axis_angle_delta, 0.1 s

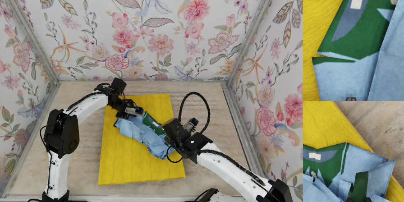R 258 -169 154, 61 3 -79, -49 -76 -41, 12. L 417 25 98, 8 -55 -83, -91 31 -29, 0. Camera -133 -64 877, 64 0 -77, 0 -100 0

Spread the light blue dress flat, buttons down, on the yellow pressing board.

right position: -0.3 -0.3 -0.5; rotation: 0.92 -0.26 -0.28 3.3; gripper: 0.8
left position: -1.3 2.8 -0.3; rotation: 0.64 0.63 0.44 6.2
